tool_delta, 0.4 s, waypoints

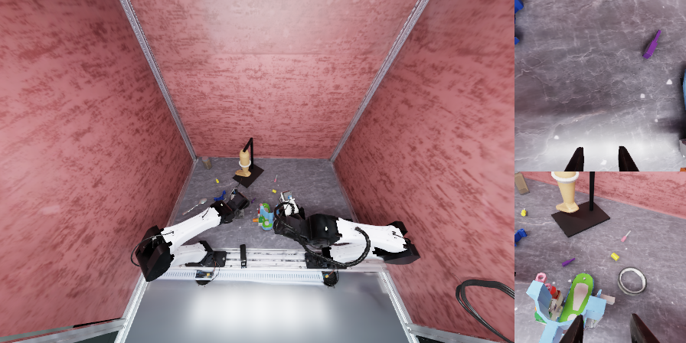R 128 589 292, -19 52 83, 95 -11 28, 36. L -103 767 351, 6 88 46, 100 -7 0, 27. Camera 873, 1 77 64, 100 -1 0

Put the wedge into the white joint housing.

R505461469491517504501 L529514551489528520501
